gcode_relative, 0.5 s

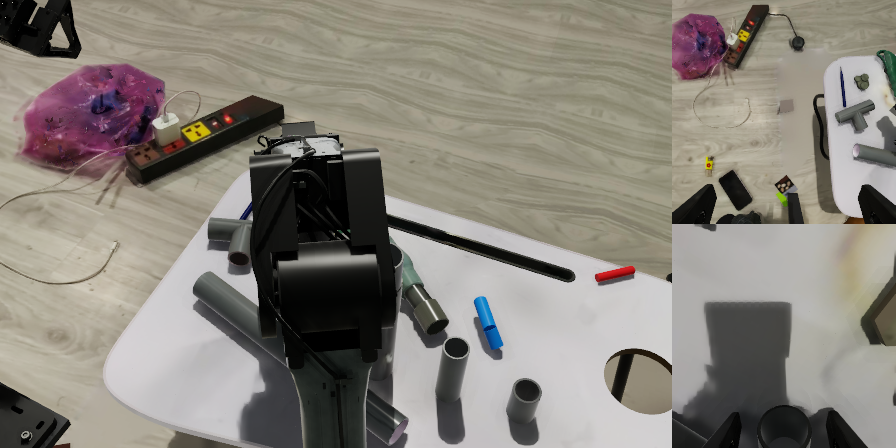R 291 -41 15, 3 0 -100, 64 -77 2, 56. L 276 273 307, 50 -1 -87, 0 -100 2, 95. Camera -207 -337 817, 59 31 -75, 47 -88 0

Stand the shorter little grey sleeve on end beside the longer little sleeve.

T1 G91 G1 X2.0 Y-0.9 Z2.2 A0.4 B-0.5 C0.2 S0.0
